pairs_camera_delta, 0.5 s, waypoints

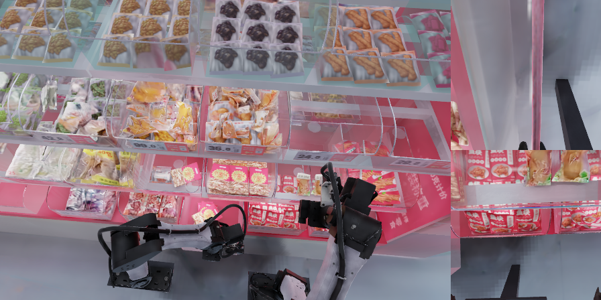R 270 181 698, 4 11 99, 99 10 -5, 92. L -51 385 923, -6 51 86, -9 85 -52, 4. Camera 1065, 2 -57 -82

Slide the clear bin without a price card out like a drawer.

R: position x=+0 y=+0 z=+0 | L: position x=+1 y=+14 z=-18 rotation rx=-0.3 ry=+0.6 rz=-1.7 grip=-4
